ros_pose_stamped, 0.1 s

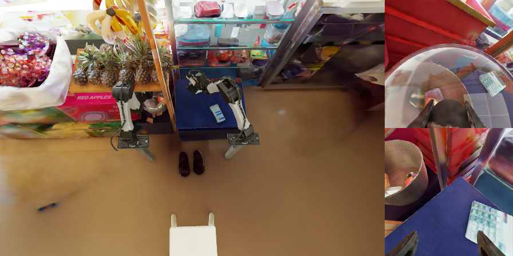R 456 -23 246, 51 56 -66, 74 -67 -1, 70. L 424 288 250, 85 -34 -40, -13 -88 46, 40. Camera -338 -14 1498, 33 -1 -94, -3 -100 0
right_pose: {position: {x: 0.4560, y: -0.0229, z: 0.2463}, orientation: {x: -0.833, y: -0.366, z: -0.378, w: 0.171}}
right_gripper: {position: 0.0700}
left_pose: {position: {x: 0.4241, y: 0.2884, z: 0.2500}, orientation: {x: 0.835, y: 0.064, z: 0.491, w: 0.239}}
left_gripper: {position: 0.0400}

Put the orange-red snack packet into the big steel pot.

right_pose: {position: {x: 0.4557, y: -0.0241, z: 0.2434}, orientation: {x: -0.834, y: -0.365, z: -0.377, w: 0.170}}
right_gripper: {position: 0.0704}
left_pose: {position: {x: 0.4422, y: 0.2936, z: 0.2553}, orientation: {x: 0.823, y: 0.074, z: 0.538, w: 0.167}}
left_gripper: {position: 0.0000}
